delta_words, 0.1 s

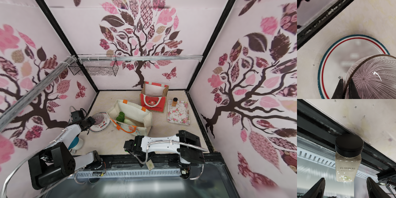R -8 723 63, 16 96 -24, 82 1 58, 69. L -499 717 330, -23 84 50, 72 -19 66, 7. Camera 799, 0 77 64, 100 0 0

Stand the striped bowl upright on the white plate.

R right 4 near 1 tipright 1 open 1 L left 4 up 7 away 3 tipaway 3 tipleft 1 close 7
